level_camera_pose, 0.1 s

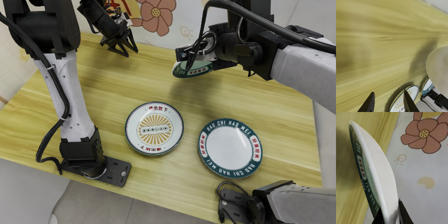R 113 346 415, -20 61 77, -16 -79 58, 17. L -135 454 517, 55 83 -10, 82 -56 -11, 39. Camera 551, 0 86 51, 100 0 0
R528587354480561577484421558017 L466613379555583490582444489039

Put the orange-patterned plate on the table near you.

R529595352481565573482424563000 L466613379555583490582444489040
